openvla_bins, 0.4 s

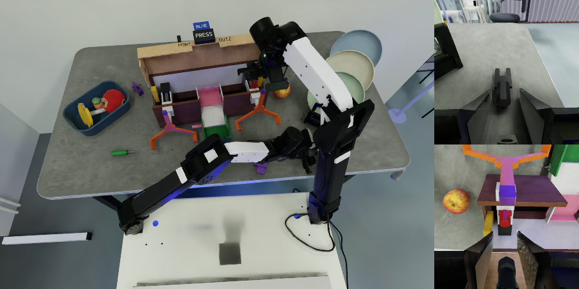R 140 -229 804, -6 9 99, -98 16 -7, 29. L 379 35 892, 92 10 38, 9 88 -47, 38. Camera 819, -1 -47 -88

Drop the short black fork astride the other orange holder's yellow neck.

128 128 128 128 128 128 87 128 129 128 130 128 130 0
